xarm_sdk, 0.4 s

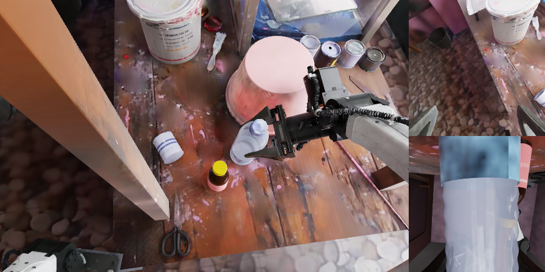R 294 -48 146, -20 90 -38, -96 -26 -11, 59. L 306 324 307, 75 10 -66, -11 -96 -26, 93. Camera 51 18 718, 39 5 -92, 12 -99 0
right.set_servo_cartesian([294.1, -47.9, 146.0, -164.4, 66.9, -60.4])
right.set_gripper_position(533)
left.set_servo_cartesian([306.2, 323.9, 306.7, -158.0, -45.0, -22.2])
left.set_gripper_position(843)

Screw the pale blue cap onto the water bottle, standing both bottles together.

right.set_servo_cartesian([282.9, -58.8, 127.7, -183.7, 67.9, -79.5])
right.set_gripper_position(174)
left.set_servo_cartesian([307.1, 322.8, 308.1, -158.5, -45.5, -21.9])
left.set_gripper_position(847)
